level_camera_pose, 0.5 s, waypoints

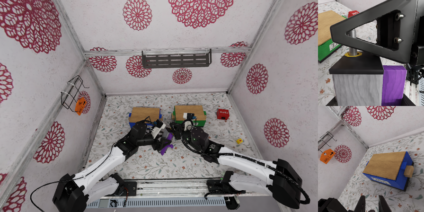R 58 637 388, -64 17 75, 66 62 43, 18. L 22 674 325, 87 41 26, 41 -32 -86, 64. Camera 888, -2 77 64, 100 3 0
R515659347436517575566562543018 L506669331587541526541468414064

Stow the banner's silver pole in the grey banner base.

R518653350436518575567561542017 L505669332586543528543469415022
